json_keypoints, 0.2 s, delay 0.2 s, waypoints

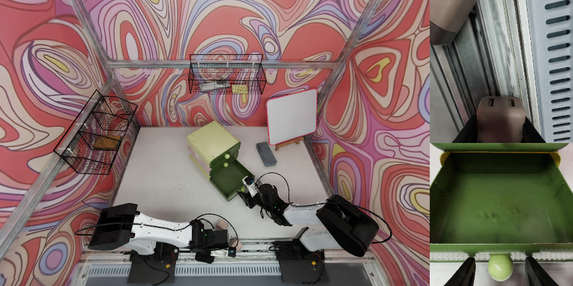R 257 -96 45, 66 54 -53, 63 -78 -1, 49. L -1 71 16, -3 -17 -98, -98 21 0, 41. Camera -129 53 883, 64 0 -77, -1 -100 0
{"right": {"points": [178.3, -160.0, 108.1, 235.5, -68.8, 44.9, 278.9, -122.6, 44.4]}, "left": {"points": [2.9, 91.8, 134.6, -31.0, 77.6, 16.3, 28.5, 64.6, 16.6]}}

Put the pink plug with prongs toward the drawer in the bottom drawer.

{"right": {"points": [178.3, -160.8, 105.9, 233.2, -71.1, 38.5, 277.0, -125.4, 38.0]}, "left": {"points": [6.8, 91.4, 144.0, -21.8, 76.0, 26.0, 25.4, 65.9, 25.7]}}
